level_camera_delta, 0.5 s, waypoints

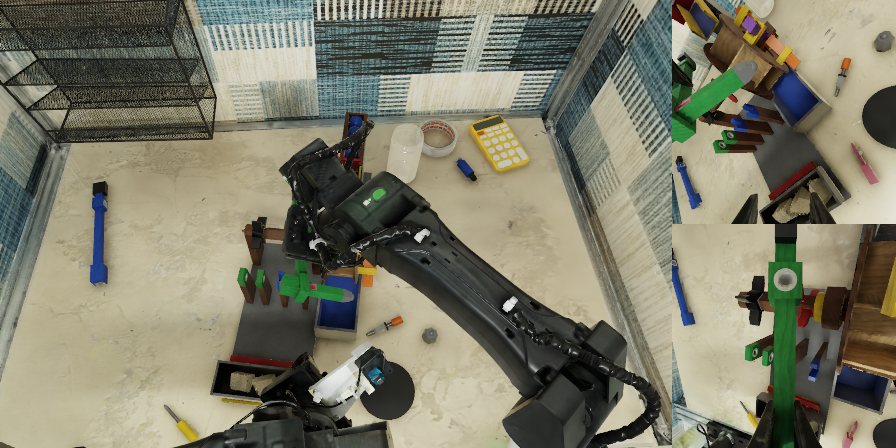R -56 616 307, -40 88 26, 91 42 -3, 14. L -37 641 132, 4 70 71, 60 56 -58, 36. Camera 827, -1 87 49, 100 1 0

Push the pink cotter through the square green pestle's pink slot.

R492490490484468531486 L514572476475469467499
